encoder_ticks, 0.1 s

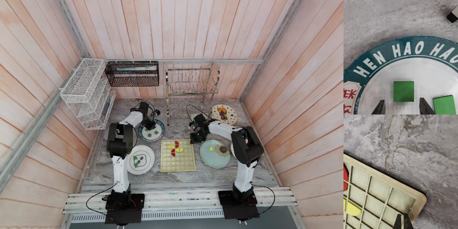R joints 24 112 73 -40 -20 8, 333 -92 21, 1 39 -92, 31 -88 -37, 3. L joints -9 124 92 -40 14 35, 470 185 30, 26 -29 -92, -73 -68 1, 36. Camera -107 68 892, 62 -3 -78, -3 -100 1
2320,3325,2879,1595,1818,2141,3,1946,3455,3100,1593,2210,2451,36

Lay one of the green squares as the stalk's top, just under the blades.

2319,3347,2875,1602,1814,2135,1,1946,3463,3078,1620,2210,2456,37
